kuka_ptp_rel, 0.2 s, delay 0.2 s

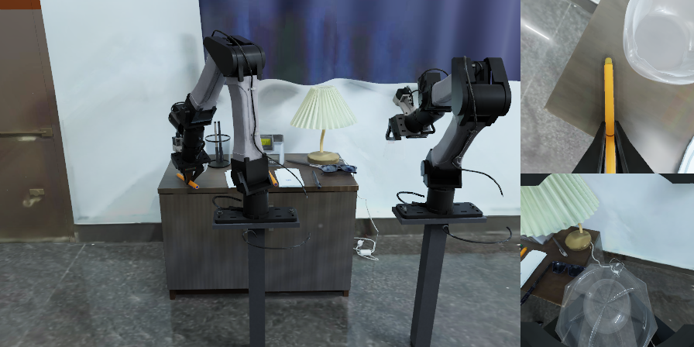R joints -7 49 25 -14 -17 -13, 285 -207 313, 78 21 -59, 26 -97 -1, 60. L joints 36 95 45 -17 4 6, 274 423 190, 34 17 -93, 48 -87 1, 12. Camera -1026 257 691, 94 -4 -35, -4 -100 -1

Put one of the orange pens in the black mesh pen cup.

R: GRIP(48.9)
L: PTP_REL {A1 -0.08, A2 -0.23, A3 0.06, A4 -0.33, A5 -0.24, A6 0.02}
L: GRIP(27.4)
